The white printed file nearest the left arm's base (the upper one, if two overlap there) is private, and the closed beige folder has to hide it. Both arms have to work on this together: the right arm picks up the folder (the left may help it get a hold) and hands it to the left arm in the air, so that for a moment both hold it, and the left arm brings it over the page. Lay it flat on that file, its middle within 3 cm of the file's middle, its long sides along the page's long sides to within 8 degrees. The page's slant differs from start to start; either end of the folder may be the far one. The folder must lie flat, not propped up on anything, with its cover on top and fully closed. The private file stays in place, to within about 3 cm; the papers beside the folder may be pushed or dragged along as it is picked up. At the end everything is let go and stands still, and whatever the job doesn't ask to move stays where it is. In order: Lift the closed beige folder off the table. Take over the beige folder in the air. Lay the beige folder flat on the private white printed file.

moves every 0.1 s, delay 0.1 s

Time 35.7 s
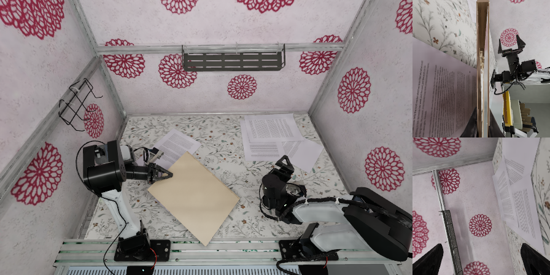C549 R573672364542509590480598500093 L460682355597525505526406477010

R501503500 L501509497497499497490
R501502500 L501507497498499497490
R501502500 L501506497498500498490
R501502500 L501505497
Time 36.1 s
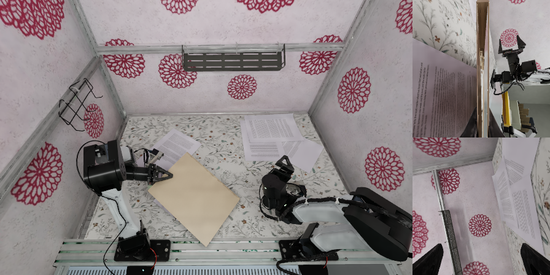C549 R573672364542509590480598499093 L460683355597525505525406478010

R501502500 L501505497
R501502500 L501505498
L501505498
L501505498
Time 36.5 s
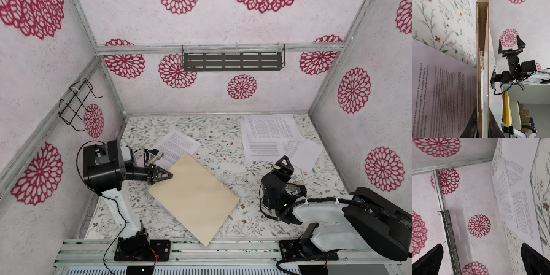C549 R573672364542509590481598499093 L460683355597525505525406478010

L501505497
L501505498
L501504497
L501502497
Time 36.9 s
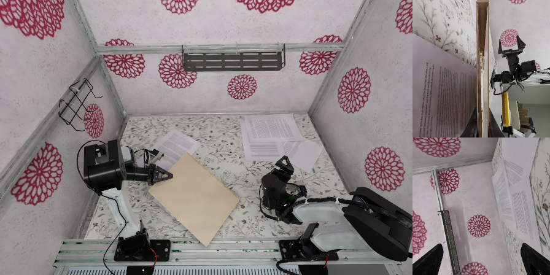C549 R574673364542510590481598498093 L460684355597524505525405479010

L501502497
L501502497
L501502497
L501502497
